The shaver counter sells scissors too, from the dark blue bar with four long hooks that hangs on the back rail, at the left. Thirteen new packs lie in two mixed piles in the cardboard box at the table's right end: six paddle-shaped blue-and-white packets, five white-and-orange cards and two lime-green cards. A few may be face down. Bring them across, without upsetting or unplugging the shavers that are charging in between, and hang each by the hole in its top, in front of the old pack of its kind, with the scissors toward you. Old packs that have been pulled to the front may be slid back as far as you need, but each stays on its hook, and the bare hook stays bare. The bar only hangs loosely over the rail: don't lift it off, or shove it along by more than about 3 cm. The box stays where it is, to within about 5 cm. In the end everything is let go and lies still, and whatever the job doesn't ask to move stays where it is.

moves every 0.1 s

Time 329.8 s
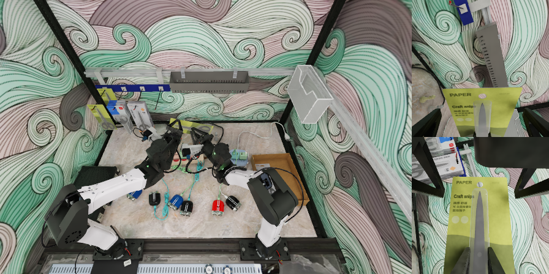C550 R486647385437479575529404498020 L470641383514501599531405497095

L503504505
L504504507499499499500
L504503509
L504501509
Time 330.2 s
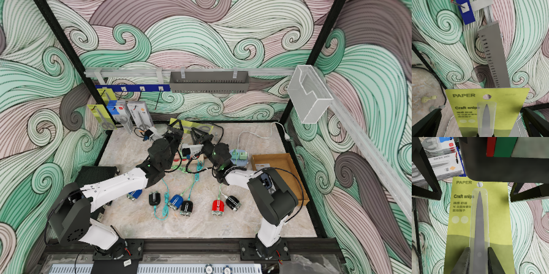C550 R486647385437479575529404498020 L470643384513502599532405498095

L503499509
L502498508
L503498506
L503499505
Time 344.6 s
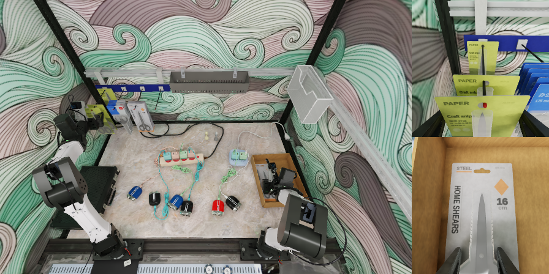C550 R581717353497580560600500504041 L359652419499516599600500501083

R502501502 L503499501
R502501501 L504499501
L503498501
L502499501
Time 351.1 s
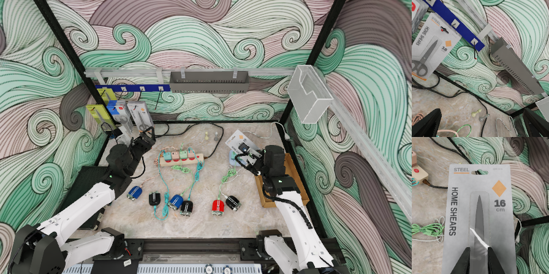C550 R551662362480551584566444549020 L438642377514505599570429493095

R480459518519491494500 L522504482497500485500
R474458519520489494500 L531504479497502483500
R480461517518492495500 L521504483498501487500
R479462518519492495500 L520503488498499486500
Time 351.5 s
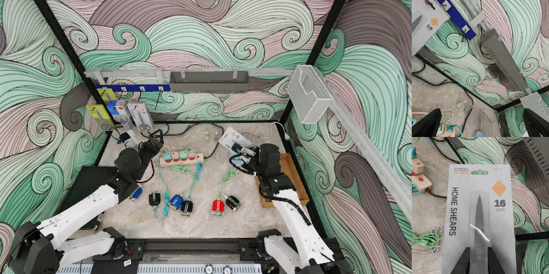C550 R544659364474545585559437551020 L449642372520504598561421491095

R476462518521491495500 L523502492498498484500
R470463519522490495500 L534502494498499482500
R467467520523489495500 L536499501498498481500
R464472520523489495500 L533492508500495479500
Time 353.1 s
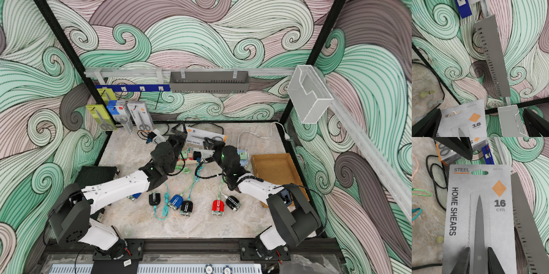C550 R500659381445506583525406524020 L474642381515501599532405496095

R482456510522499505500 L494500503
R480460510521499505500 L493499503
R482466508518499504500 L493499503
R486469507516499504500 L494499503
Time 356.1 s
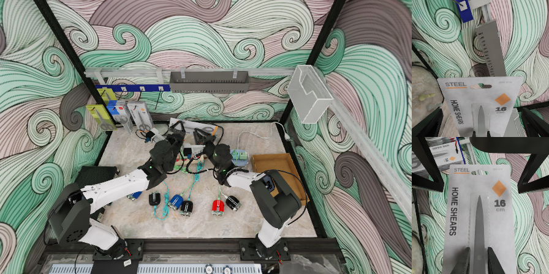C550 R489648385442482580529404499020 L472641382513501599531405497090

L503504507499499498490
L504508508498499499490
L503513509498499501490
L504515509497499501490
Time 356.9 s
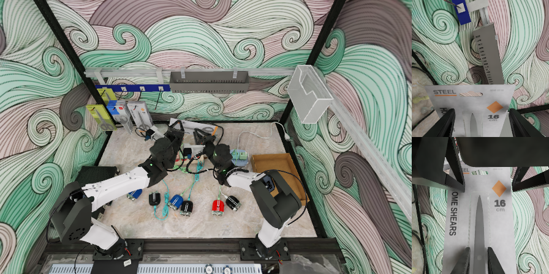C550 R489648385442482580528404499020 L472639384512500599528404497061

L504513504498500501490
L503511503498500501490
L502506502499500500490
L501502501500500500490
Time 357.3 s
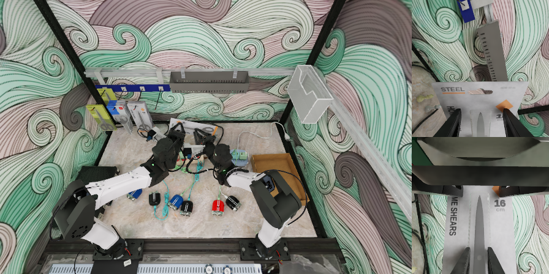C550 R489649386443483580528404499020 L473642385512502599529404498047

L501501500500500500492
hold
hold
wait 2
L500500500500500500495
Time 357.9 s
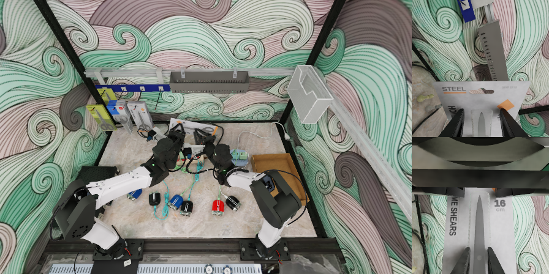C550 R490649386443483580528404499020 L473643385512502599529404499041

L500499500500500500495
L500499500500500500490
L500500500500500500490
L500499500500500500490
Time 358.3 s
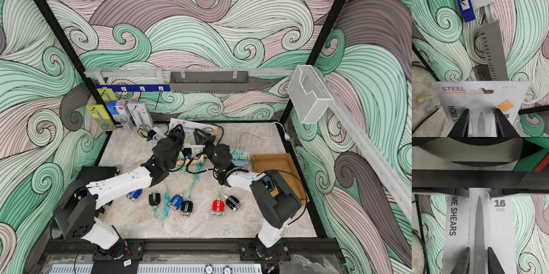C550 R489649386443483580528404499020 L473643385512502599529404499028

L500500500500500500490
L500500500500500500490
L500500500500500500490
L500500500500500500491
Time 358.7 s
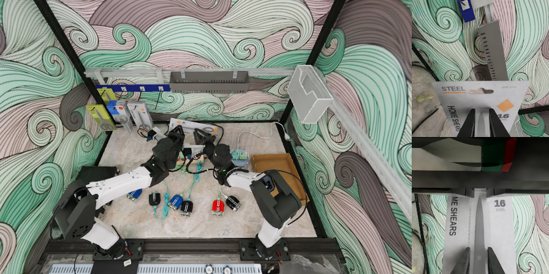C550 R489649385443482580528404499020 L473643385512502599529404498014

L500500500500500500492
L500500500500500500494
L500500500500500500495
L500500500500500500495
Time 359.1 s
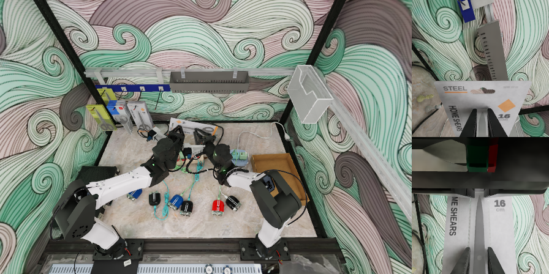C550 R489648385443482580528404499020 L473643385512502599529404498012

L500500500500500500505
hold
hold
hold
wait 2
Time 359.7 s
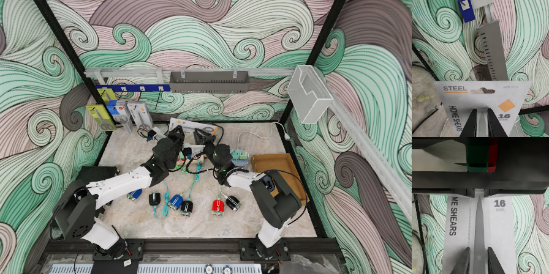C550 R489648385443482580528404499020 L473643385512502599529404498012

R500500500499500500527
R501500499500500500527
R509502493499500500517 L498498504
R517503487 L496497508
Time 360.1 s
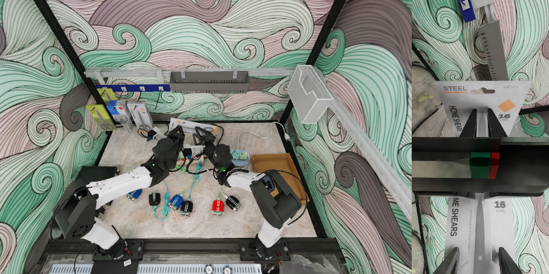C550 R490649384442483579528404500046 L473643385511502599529404499012

R527504479 L491494512500500503500
R536498476 L487493514500501506500
R539494477502501502500 L488493513500502508500
R540494478502501502500 L487494510500502512500
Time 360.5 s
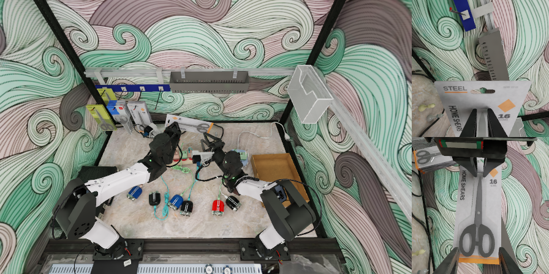C550 R500651377442484580527404500046 L468641390508502600533406500012

R539496479 L487493508500503514500
R541498479 L484492507500503516500
R530498483 L487490504501503513500
R530499483 L484487501502503515500
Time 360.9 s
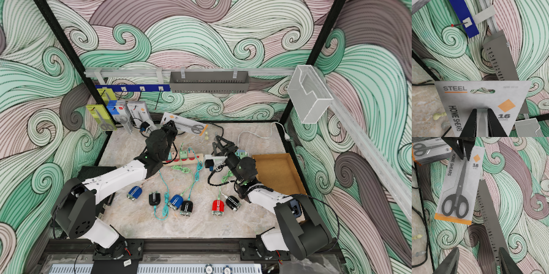C550 R512649372444481580528404497046 L463643393508506600544410502012

R531502483 L481483500502504517500
R532505484 L480481499503503517500
R524505487497499501500 L474480500503503520500
R516508489496497500500 L473481500502503523500
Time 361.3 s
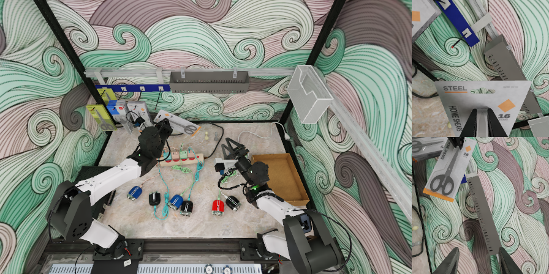C550 R522647367443478579529405495046 L455641395507507599560420501012

R509511494495498500500 L468483501502503527500
R505511497495499500500 L467481501502503528500
R501510499495499500500 L467480501502504529500
R501510500495500500500 L469480501501505530500
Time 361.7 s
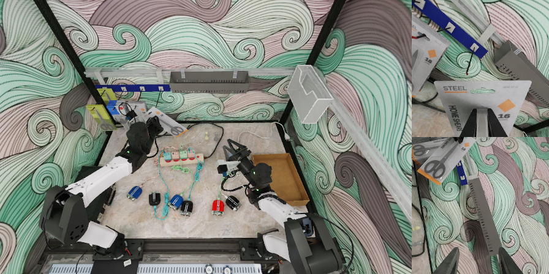C550 R523647366441478578529404496046 L443640398504510599579438503012

R502510501495501500500 L469480501501505530500
R503509501495501500500 L470481501501505530500
R503508501496501500500 L472487499501506530500
R503505501497501500500 L473492498501507530500
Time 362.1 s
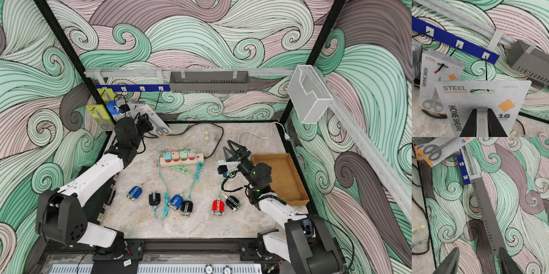C550 R523649365441481579529404499046 L431638401502513599593463503012

R502503501 L476502496501508529500
L478511495501508529500
L480522494500507526500
L481526494501506522500
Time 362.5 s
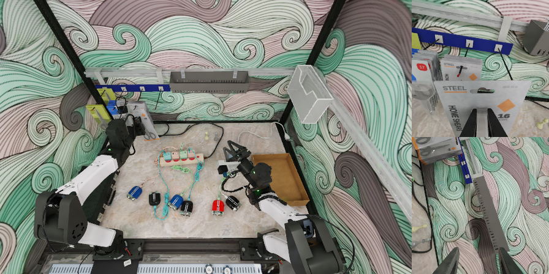C550 R524650366441483579529404500046 L422645401502518598599488500012

L486517496503505516500
L489510501505504511500
L491505505505503507500
L492508507504502505500
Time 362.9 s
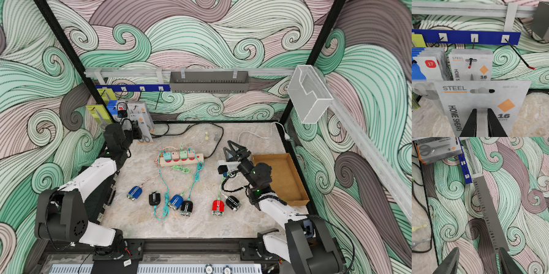C550 R524650366441483579529404500046 L417650401501518598600498499012

L493509506503501504500
L496507506502501503500
L498503507503501502500
L498500507503501501500
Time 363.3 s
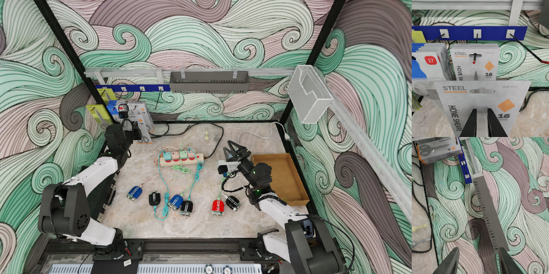C550 R524650366441483579529404500046 L415654404500519598600500500012

L497497508503501501500
L497493507504501501500
L498490508504501501500
L499488509505501501500
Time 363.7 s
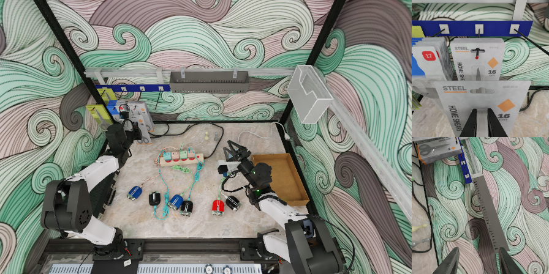C550 R524650366442483579529404500046 L414657406500520598600501500012

L500487507505501501500
L500488504504501501500
L500488502504501500500
L500488502504501500500
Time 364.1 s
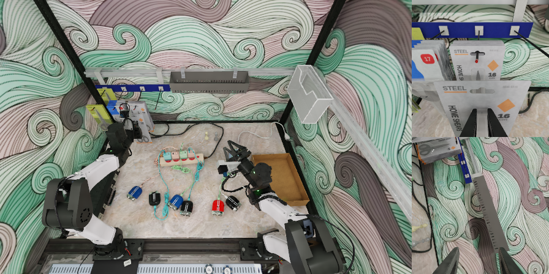C550 R524650366442482579529404500046 L414656407500519598600501500012

L500489502504501500500
L500490501504501500500
L500490501504501500500
L500492501503501501500
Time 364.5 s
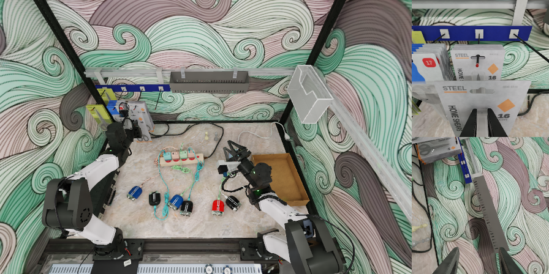C550 R524650366442482579529404500046 L414655407500517598600501500012

L500494501
L500496500
hold
hold
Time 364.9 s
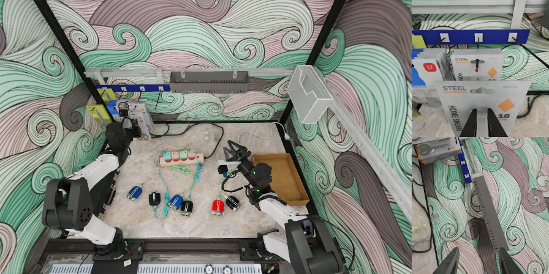C550 R524650366442482579529404500046 L414653407500516599600501499012

hold
L499501502
L498500505
L497500510
L497501513500499499500
L497504512
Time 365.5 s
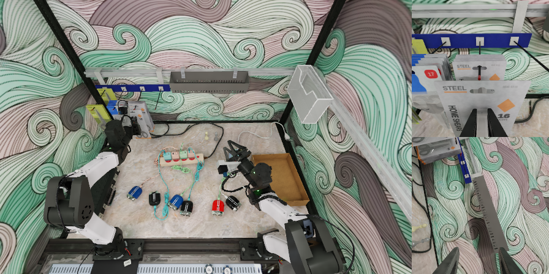C550 R524650366442482579529404500046 L413652410500514599600501500012

L498505510
L498504510
L499503509
L500504509
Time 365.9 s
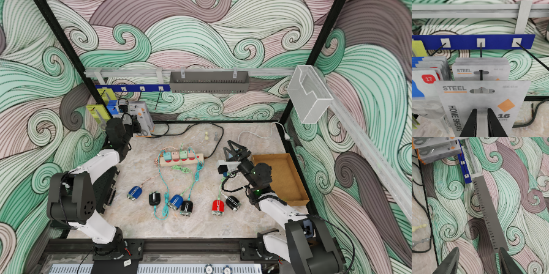C550 R524650366442482579529404500046 L412652413500514599600501500012

L500506507
L500506506
L500507504
L500506502
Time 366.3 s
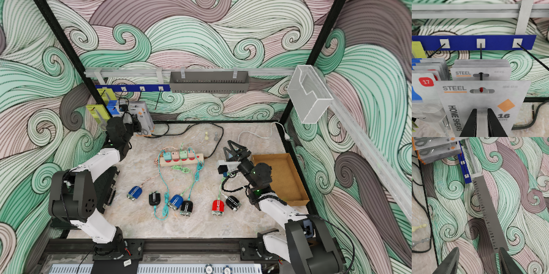C550 R524650366442482579529404500046 L412652414500514599600501500012

L500506502
L500505502
L500506501
L500505501
L500504500
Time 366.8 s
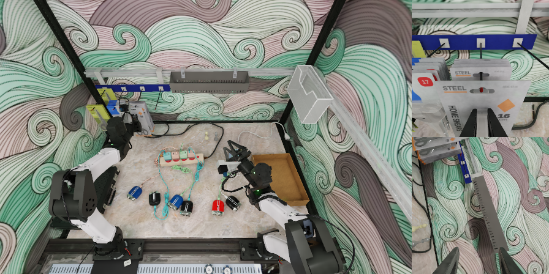C550 R524650366442482579529404500046 L412652415500514599600501500012

L500504500
L500503500
L500503500
L500502500
hold
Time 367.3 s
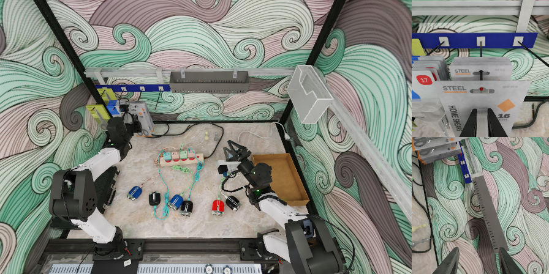C550 R524650366442482579529404500046 L412653415500515599600501500012

hold
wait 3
L500500501
hold
L500500503
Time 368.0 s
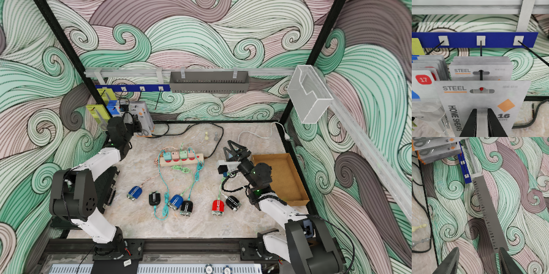C550 R524650366442482579529404500046 L412653415500515599600501500012

L499500503
L500500504
L500501503
L500501503
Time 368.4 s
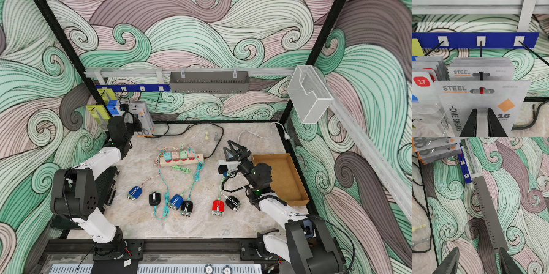C550 R524650366442482579529404500046 L412653416500516599600501500012

L500501503
L500499502
hold
hold
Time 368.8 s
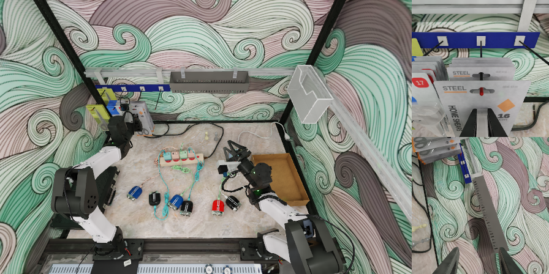C550 R524650366442482579529404500046 L412653417500515599600501500012

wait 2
L500501502
L500503503
L500504507
L500504509
L500502510
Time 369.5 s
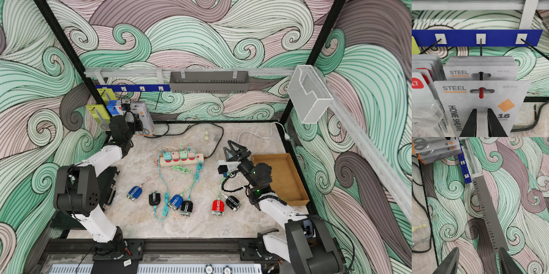C550 R524650366442482579529404500046 L413655419500516599600501500012

L499501508
L499500508
L499500508
L500500508
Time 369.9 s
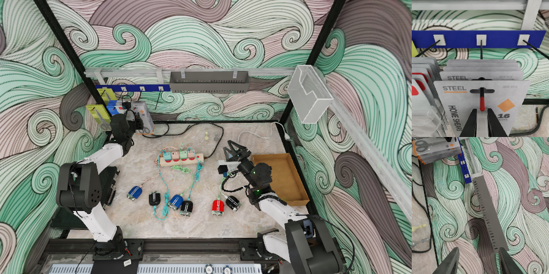C550 R524650366442482579529404500046 L412655422499516599600501500012

L500500505
L500500502
hold
hold
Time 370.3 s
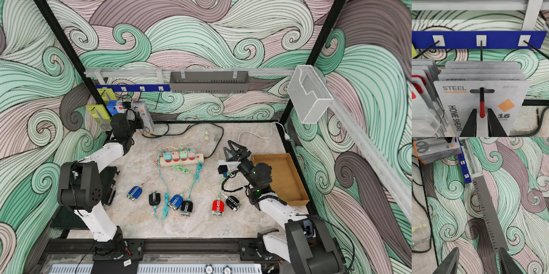C550 R524650366442482579529404500046 L412655422499516599600501500012

L500500500500500501529
L500500500500500501529
L500500491500500501518
L500501482
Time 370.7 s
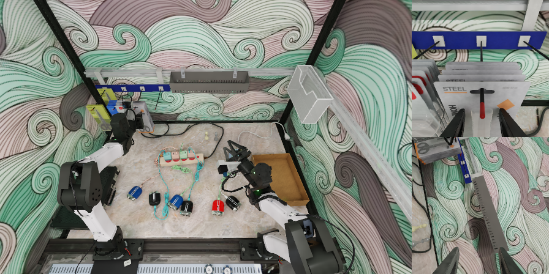C550 R524650366442482579529404500046 L412655422499516599600501500040

L500501467
L500496456
L500487456503500500500
L500482461505500500500
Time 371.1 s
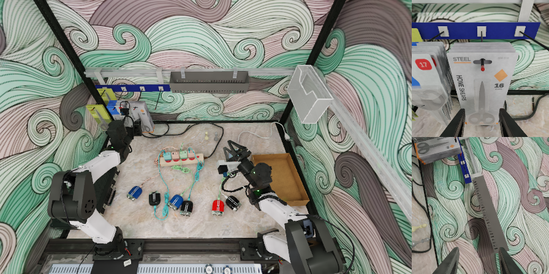C550 R524650366442482579529404500046 L412657412499519598600501500040

L501487468504500500500
L501494472
L501497477
L501497479
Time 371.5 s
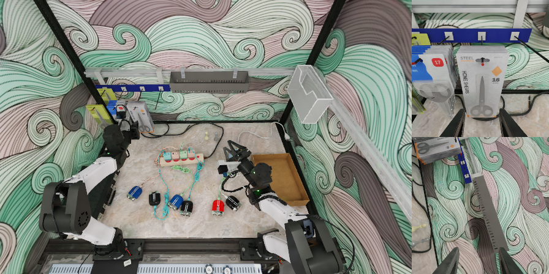C550 R524650366442482579529404500046 L412654404499515599600501500040

L501498482
L501499485
L502501486
L502501486
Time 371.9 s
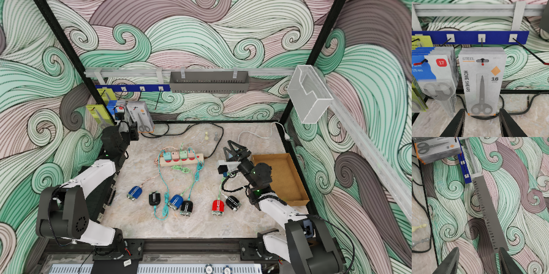C550 R524650366442482579529404500046 L412652402499514599600501500040

L502501484
L501501484
L501502486
L502505489
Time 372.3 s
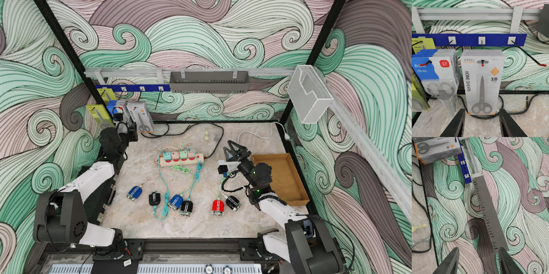C550 R524650366442482579529404500046 L412651399499513599600501500040

L502507491
L502508492497500501500
L502508492497500501500
L502508492497500501500
L501506493
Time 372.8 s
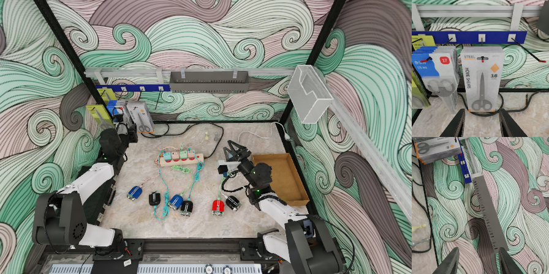C550 R524650366442482579529404500046 L412652398499514599600501500040

L500503496
L501501498
hold
hold
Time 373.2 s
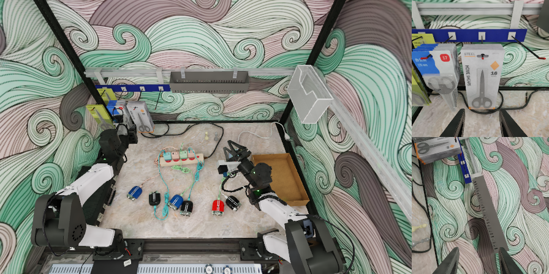C550 R524650366442482579529404500046 L412652397499515599600501500040

hold
hold
hold
hold
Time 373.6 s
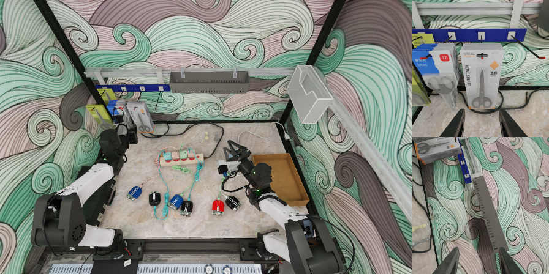C550 R524650366442482579529404500046 L412653397500515599600501500040

hold
hold
hold
hold
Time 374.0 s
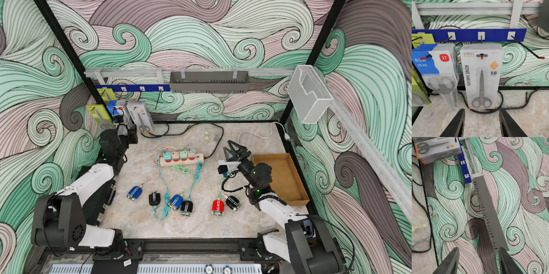C550 R524650366442482579529404500046 L412652397500515599600501500040

hold
hold
hold
hold
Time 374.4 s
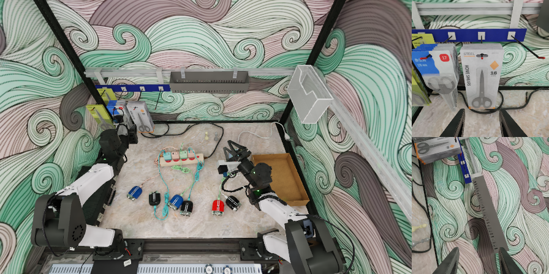C550 R524650366442482579529404500046 L412652397500515599600501500040

done
